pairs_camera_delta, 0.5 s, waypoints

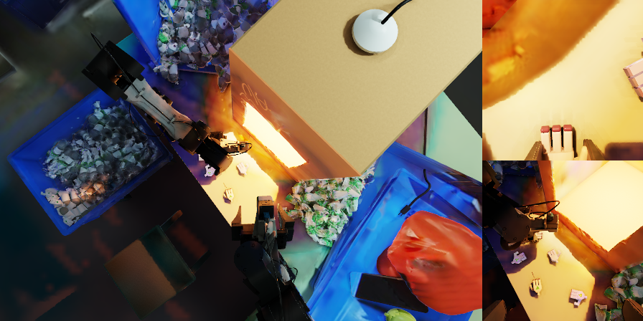R 46 121 670, -4 -67 75, 100 -3 2, 92. L -59 -37 965, 33 5 94, 2 100 -6, 32. Camera 974, 0 -7 -100

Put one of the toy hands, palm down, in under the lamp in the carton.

R: position x=-13 y=-24 z=-9 rotation rx=+5.9 ry=-11.9 rz=+9.9 | L: position x=+37 y=+17 z=-55 rotation rx=-8.4 ry=+11.6 rz=+1.5 grip=-6
